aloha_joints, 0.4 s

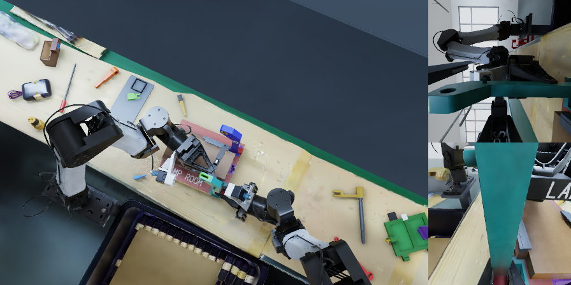R joints 50 116 39 57 -41 -14, 196 22 65, -5 97 -25, 100 5 0, 16. L joints -30 113 35 80 75 87, 224 70 135, -25 -97 0, -3 0 -100, 16. Camera 64 -26 1053, 24 12 -96, 45 -89 0
[-0.520, 1.977, 0.612, 1.393, 1.312, 1.512, 0.17, 0.872, 2.016, 0.673, 0.992, -0.717, -0.244, 0.17]

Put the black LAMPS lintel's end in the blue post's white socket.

[-0.526, 1.979, 0.618, 1.398, 1.261, 1.524, 0.00, 0.872, 2.016, 0.673, 0.992, -0.717, -0.244, 0.00]
